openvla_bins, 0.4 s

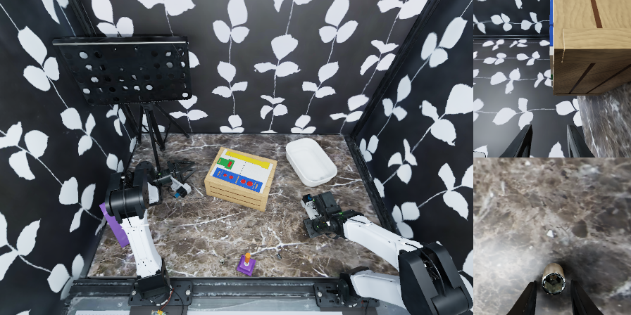R 287 272 883, -12 35 93, 95 -23 21, 37. L -184 40 927, 90 -34 29, 0 64 77, 35. Camera 871, 1 -63 -78

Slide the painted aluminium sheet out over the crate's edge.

110 85 94 142 136 146 103 128 128 128 128 128 128 94
